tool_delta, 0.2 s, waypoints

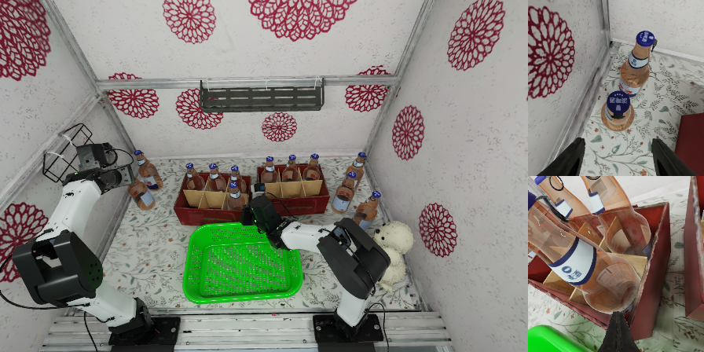R -78 730 496, -53 46 71, 83 44 33, 0. L -515 624 561, -23 70 68, 95 0 32, 63. Camera 865, -1 74 67, 100 1 0

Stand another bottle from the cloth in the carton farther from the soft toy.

R488508502497495499500 L503500514500503500501
